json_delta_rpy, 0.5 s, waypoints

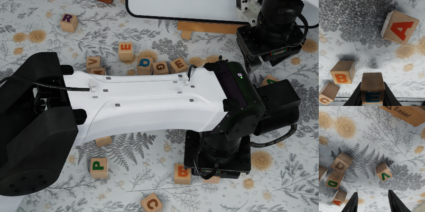R 360 -152 92, 0 -1 -100, 38 -92 1, 47. L 156 -64 50, -3 1 -100, -2 -100 -1, 29. Camera -99 -1 724, 49 5 -87, 7 -100 -2

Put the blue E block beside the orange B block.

{"right": {"position": {"x": -0.3, "y": -0.1, "z": -5.0}, "rotation": {"roll": -0.2, "pitch": 0.4, "yaw": 0.7}, "grip": 0.51}, "left": {"position": {"x": 3.0, "y": -0.6, "z": -21.7}, "rotation": {"roll": 0.4, "pitch": -1.0, "yaw": 1.1}, "grip": 0.19}}
